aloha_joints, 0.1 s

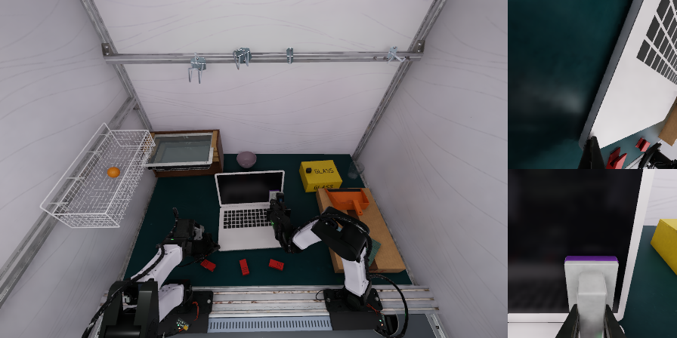R joints 48 115 42 55 45 14, 382 -48 80, 97 4 -22, 4 -100 0, 20. L joints -1 63 19 -26 34 -38, 194 206 24, 28 -57 -77, 36 -68 64, 0. Camera -134 52 890, 66 0 -75, -1 -100 0
[-0.025, 1.104, 0.340, -0.460, 0.598, -0.663, 0.00, 0.844, 2.011, 0.726, 0.960, 0.781, 0.250, 0.21]

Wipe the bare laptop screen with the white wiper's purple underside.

[-0.031, 1.103, 0.306, -0.481, 0.560, -0.673, 0.00, 0.837, 1.997, 0.668, 1.047, 0.755, 0.229, 0.00]
